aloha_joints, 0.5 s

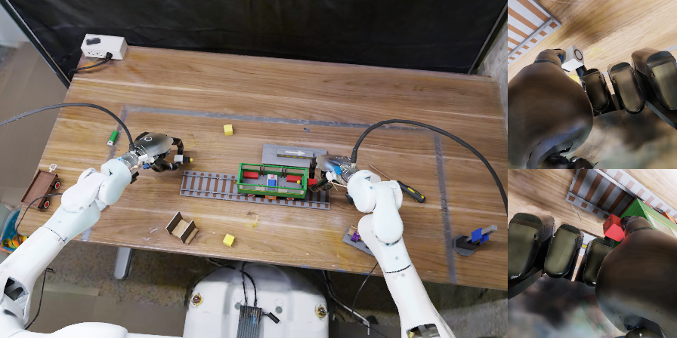R joints -52 -30 -14 -120 -51 -21 56, 507 -118 95, -7 53 -84, -99 9 14, 17, tips 37 -144 241, 38 -171 241, 32 -137 144, 51 -142 133, 63 -144 118. L joints 51 67 27 -102 18 0 -11, 559 270 71, 11 -33 -94, 99 10 8, 17, tips -39 152 232, -40 179 233, -17 148 143, 1 156 132, 19 161 122. Camera 32 1 1135, 43 4 -90, 9 -100 0
[0.892, 1.162, 0.474, -1.775, 0.322, -0.008, -0.187, 0.18, -0.039, 0.152, 0.232, -0.040, 0.179, 0.233, -0.017, 0.148, 0.143, 0.001, 0.156, 0.132, 0.019, 0.161, 0.122, -0.913, -0.531, -0.248, -2.097, -0.896, -0.366, 0.983, 0.18, 0.037, -0.144, 0.241, 0.038, -0.171, 0.241, 0.032, -0.137, 0.144, 0.051, -0.142, 0.133, 0.063, -0.144, 0.118]

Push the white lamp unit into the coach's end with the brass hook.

[0.928, 1.103, 0.524, -2.101, 0.425, 0.238, -0.269, 0.00, -0.039, 0.152, 0.232, -0.040, 0.178, 0.233, -0.017, 0.148, 0.143, 0.001, 0.156, 0.132, 0.019, 0.161, 0.122, -0.913, -0.531, -0.248, -2.097, -0.896, -0.366, 0.983, 0.00, 0.037, -0.144, 0.241, 0.038, -0.171, 0.241, 0.032, -0.137, 0.144, 0.051, -0.142, 0.133, 0.063, -0.144, 0.118]
